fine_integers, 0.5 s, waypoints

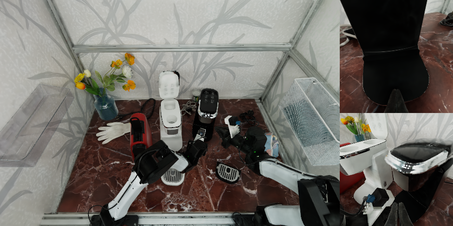R 364 -160 188, 75 62 -21, 63 -77 -4, 0. L 410 -103 22, 86 -35 -36, -38 -92 -2, 0. Camera -108 63 861, 65 1 -76, 0 -100 -1
36399,-15989,18783,-20285,-6856,-16221,0,40967,-10257,2228,23811,-4889,16391,0

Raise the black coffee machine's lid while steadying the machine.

36892,-16070,20448,-19858,-6799,-17026,0,42058,-10258,916,23662,-4725,16639,0
